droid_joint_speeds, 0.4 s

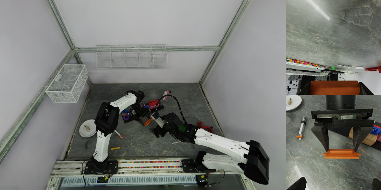R joints 53 66 40 -14 1 2, 216 -35 162, 48 60 -64, 77 -64 -2, 92. L joints -31 121 96 -72 36 -78, 274 22 98, -39 -47 -79, 76 -65 0, 65. Camera -114 58 871, 64 -2 -77, -2 -100 1

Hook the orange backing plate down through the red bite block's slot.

[0.00, 0.00, 0.00, 0.00, 0.00, 0.00, 0.00, -0.01, 0.01, -0.03, 0.02, 0.02, -0.01, 0.42]
